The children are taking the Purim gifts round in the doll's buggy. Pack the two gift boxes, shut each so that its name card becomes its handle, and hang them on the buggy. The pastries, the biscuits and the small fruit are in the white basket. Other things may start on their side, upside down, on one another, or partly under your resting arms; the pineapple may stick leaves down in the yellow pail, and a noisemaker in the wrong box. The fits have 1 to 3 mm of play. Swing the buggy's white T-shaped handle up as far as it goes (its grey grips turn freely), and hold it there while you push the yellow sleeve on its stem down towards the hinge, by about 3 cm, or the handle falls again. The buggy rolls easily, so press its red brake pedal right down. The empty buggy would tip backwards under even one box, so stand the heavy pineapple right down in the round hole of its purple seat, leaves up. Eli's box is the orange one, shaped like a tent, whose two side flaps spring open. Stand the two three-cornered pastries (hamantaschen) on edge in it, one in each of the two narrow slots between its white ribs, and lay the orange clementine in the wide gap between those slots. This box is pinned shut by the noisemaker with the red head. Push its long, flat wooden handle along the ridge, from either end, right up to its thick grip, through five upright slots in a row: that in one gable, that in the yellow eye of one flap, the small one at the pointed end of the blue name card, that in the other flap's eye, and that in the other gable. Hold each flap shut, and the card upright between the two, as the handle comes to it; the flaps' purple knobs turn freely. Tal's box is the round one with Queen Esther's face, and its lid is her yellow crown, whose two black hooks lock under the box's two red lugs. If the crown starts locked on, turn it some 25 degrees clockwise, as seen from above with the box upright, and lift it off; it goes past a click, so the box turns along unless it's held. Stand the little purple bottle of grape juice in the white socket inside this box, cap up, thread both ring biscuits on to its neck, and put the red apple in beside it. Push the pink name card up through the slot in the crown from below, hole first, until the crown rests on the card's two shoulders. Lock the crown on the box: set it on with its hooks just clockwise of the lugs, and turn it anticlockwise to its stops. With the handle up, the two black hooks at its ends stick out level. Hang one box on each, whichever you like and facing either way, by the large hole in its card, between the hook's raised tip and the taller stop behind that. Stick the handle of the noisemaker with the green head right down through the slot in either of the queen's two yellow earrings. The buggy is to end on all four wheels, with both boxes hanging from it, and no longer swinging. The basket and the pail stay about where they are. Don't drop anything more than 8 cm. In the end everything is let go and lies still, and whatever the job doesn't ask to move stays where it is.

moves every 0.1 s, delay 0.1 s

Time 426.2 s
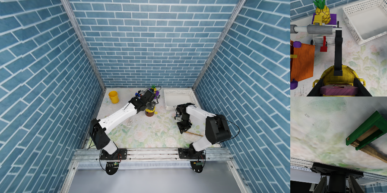C550 R584708321507591460593509536037 L515661362530573562592496460048

R511499509502469497496
R511500510502469497500 L500500500500500500504
R510501512502469498500
R510502512503469498500
R510503512503469497500 L500500500500500500490
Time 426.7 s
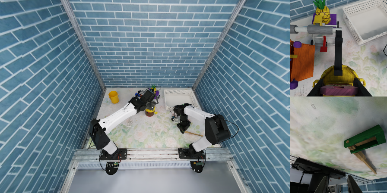C550 R586708322520592465578507562033 L515661362530573562592496460048

R511503512502469497500
R510502513503469497500 L500500500500500500504
R510502514503470497500
R508501511503476498500
R508500512503477498500 L500500500500500500490
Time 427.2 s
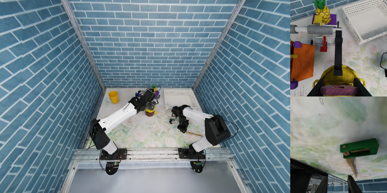C550 R589710325532592476551505586033 L515661362530573562592496460048

R508500513503476498500
R506500511503479498500 L500500500500500500504
R506500510503481498500
R505499510502483497500 L500500500500500500490
R504498508502487497500
